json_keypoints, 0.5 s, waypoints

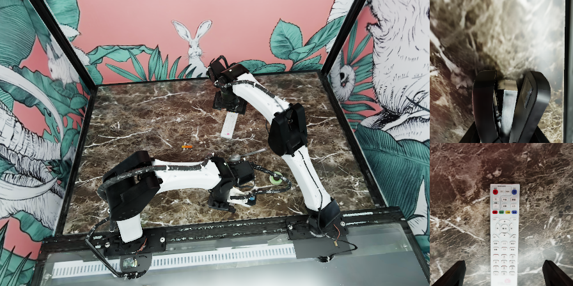R 464 -62 94, 28 -9 -95, -33 -95 0, 79. L 111 11 23, 1 1 -100, -96 27 -1, 44. Camera -155 38 853, 52 -3 -85, -8 -100 -2
{"right": {"points": [429.8, -50.4, 209.0, 479.8, -15.1, 94.6, 447.7, -108.5, 94.3]}, "left": {"points": [109.4, 10.7, 143.4, 80.0, 19.8, 23.1, 141.3, 2.8, 23.6]}}

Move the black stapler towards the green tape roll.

{"right": {"points": [428.9, -50.6, 208.7, 479.0, -14.7, 94.4, 447.7, -109.3, 94.4]}, "left": {"points": [108.7, 10.2, 143.3, 83.8, 17.7, 23.0, 136.3, 3.2, 23.6]}}
